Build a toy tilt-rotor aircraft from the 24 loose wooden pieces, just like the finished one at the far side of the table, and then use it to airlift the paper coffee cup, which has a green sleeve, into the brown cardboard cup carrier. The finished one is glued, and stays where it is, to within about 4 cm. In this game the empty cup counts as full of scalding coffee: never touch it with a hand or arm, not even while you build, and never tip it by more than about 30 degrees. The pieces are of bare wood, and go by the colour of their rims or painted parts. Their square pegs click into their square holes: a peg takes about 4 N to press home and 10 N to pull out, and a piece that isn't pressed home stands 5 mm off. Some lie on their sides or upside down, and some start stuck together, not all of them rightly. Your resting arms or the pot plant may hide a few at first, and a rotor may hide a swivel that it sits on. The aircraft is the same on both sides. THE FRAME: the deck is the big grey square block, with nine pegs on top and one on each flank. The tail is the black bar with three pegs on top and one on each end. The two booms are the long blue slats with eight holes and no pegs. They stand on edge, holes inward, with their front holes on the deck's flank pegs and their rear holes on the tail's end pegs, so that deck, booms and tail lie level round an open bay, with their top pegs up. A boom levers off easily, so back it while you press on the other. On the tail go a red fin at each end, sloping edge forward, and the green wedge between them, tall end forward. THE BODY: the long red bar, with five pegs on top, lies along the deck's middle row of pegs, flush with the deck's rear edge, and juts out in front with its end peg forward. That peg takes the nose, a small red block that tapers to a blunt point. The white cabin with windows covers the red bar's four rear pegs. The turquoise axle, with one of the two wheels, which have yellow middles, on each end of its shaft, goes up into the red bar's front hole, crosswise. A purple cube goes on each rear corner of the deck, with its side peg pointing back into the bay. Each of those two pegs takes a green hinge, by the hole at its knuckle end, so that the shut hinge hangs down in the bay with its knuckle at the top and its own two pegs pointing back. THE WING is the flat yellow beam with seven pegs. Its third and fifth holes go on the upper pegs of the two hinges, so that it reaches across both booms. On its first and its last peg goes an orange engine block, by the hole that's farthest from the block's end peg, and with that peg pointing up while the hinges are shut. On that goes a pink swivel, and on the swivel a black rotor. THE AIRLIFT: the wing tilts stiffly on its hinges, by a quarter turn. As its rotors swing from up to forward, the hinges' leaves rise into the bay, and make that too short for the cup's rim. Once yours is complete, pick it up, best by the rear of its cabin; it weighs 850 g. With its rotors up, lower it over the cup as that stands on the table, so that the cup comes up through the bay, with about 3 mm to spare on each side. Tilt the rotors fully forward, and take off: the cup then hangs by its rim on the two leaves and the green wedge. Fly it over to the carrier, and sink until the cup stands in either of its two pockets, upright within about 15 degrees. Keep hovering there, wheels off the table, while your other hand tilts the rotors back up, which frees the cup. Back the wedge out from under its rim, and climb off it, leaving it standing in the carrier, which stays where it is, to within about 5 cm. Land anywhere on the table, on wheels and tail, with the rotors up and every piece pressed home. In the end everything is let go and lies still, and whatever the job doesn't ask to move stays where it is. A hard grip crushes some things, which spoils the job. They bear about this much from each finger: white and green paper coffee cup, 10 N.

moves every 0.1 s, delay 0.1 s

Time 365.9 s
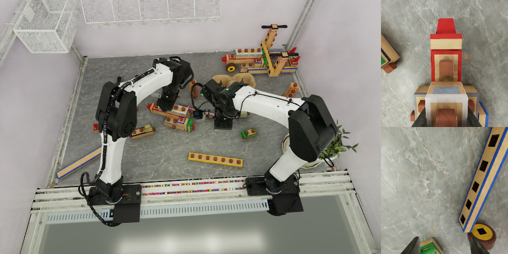C562 R534692355512598518502481598052 L469693376475596508530500595032

R538494480490485472500
R538496482490484472500
R537499483490484473500
R535501484490485475500
R532501485491487478500
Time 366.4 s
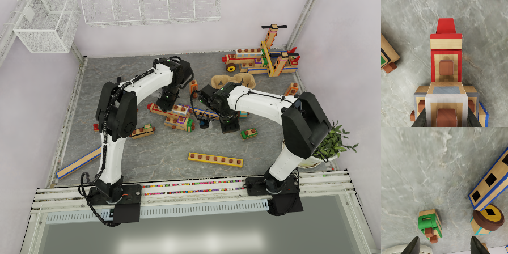C562 R543693352534593516484489598052 L469693376475596508530500595032

R529504486491489482500
R525504488492491485500
R522505489493493488500
R520504491494494490500
R519504492494495491500
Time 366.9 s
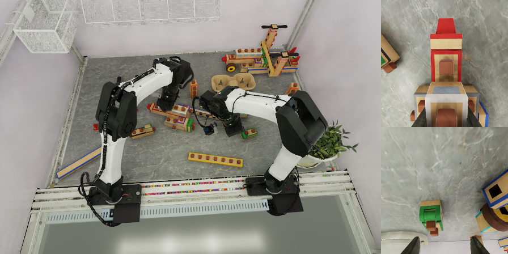C562 R548696351542589516476494597052 L469693376475596508530500595032

R518504493494495491500
R518505493494496492500
R517503493494497492500
R515501492495497493500
R513499492495497493500
